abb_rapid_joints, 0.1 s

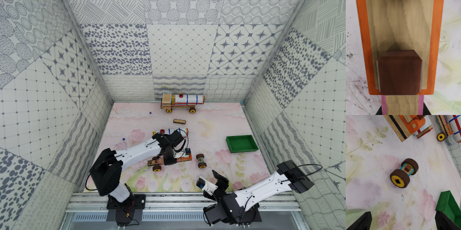R joints 109 68 34 -68 56 52, 89 -140 115, 81 18 -55, 56 -50 66, 76. L joints -49 91 65 -54 3 33, 196 57 96, 4 -21 -98, -99 -13 -2, 31. Camera -112 59 894, 63 -1 -78, -1 -100 0
T_ROB_R: MoveAbsJ [109.3,68.3,34.3,-68.4,56.2,51.9], vmax, fine, tool0;
T_ROB_R: g_MoveTo 75.7;
T_ROB_L: MoveAbsJ [-49.4,90.5,65.3,-53.8,3.4,32.6], vmax, fine, tool0;
T_ROB_L: g_MoveTo 31.3;

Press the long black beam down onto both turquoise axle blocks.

T_ROB_R: MoveAbsJ [105.0,70.8,37.6,-69.1,51.8,61.9], vmax, fine, tool0;
T_ROB_R: g_MoveTo 76.1;
T_ROB_L: MoveAbsJ [-49.1,91.2,63.9,-53.3,3.6,33.4], vmax, fine, tool0;
T_ROB_L: g_MoveTo 0.0;
